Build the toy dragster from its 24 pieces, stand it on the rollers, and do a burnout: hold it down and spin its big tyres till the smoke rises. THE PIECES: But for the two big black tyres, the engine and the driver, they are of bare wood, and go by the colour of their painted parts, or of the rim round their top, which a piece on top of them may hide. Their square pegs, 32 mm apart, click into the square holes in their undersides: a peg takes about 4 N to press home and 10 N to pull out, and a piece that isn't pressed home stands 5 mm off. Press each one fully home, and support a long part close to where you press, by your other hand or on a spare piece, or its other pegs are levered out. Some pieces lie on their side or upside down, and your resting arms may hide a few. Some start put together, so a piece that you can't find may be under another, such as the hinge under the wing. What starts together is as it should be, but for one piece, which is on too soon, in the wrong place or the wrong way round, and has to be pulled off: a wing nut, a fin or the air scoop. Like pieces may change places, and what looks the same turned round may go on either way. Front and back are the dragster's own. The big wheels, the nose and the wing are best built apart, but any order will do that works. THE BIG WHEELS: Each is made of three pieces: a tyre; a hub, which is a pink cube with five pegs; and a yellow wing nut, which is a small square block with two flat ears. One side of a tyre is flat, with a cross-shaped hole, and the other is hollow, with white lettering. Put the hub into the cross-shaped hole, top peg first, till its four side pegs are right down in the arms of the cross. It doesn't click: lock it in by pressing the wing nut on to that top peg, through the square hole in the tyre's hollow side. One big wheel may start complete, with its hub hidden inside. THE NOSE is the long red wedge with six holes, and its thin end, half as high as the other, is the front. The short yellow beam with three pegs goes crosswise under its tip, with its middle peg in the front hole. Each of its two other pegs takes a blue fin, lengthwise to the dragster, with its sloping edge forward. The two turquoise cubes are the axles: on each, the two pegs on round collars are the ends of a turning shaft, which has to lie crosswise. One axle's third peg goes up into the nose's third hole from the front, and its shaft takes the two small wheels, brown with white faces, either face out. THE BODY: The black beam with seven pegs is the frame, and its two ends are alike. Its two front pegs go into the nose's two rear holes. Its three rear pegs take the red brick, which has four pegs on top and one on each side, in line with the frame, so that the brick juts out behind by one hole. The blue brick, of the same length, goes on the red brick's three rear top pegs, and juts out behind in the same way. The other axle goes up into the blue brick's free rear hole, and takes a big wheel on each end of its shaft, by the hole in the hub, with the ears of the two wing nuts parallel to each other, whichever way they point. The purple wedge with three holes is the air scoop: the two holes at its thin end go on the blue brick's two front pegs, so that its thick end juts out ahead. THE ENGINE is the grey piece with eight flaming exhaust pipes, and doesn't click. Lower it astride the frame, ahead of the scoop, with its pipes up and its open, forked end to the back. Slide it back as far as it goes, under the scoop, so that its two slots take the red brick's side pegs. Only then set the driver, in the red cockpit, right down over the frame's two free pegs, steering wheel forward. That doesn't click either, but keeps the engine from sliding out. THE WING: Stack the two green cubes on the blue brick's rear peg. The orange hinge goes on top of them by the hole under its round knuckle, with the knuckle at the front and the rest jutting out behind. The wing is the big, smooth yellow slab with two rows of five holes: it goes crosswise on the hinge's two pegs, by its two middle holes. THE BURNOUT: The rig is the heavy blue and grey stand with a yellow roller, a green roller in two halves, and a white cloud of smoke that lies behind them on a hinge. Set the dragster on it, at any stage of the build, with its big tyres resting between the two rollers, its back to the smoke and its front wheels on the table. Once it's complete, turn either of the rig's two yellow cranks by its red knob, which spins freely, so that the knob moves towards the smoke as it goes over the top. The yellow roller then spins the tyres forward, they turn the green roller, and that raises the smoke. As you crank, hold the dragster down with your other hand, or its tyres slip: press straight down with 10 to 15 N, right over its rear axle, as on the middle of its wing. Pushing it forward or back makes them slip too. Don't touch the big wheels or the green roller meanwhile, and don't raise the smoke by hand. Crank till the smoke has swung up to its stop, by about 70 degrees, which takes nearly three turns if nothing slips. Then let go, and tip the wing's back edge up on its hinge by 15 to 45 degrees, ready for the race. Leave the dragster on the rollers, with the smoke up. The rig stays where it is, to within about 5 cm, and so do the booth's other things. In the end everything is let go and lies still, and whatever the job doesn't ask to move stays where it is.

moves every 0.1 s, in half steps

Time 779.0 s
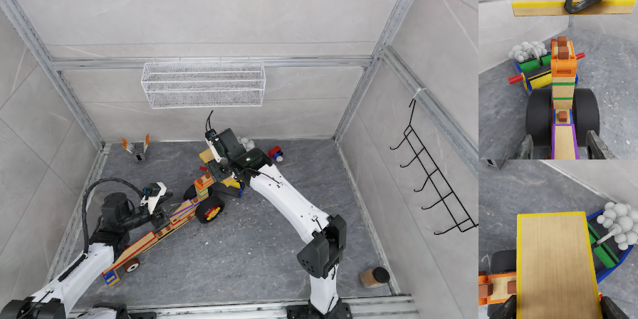C552 R485667371469576557582492556065 L452683347572529563566498425045

R445508477
R445498474502498502490
R469482485504500504490
R476470489506504506490
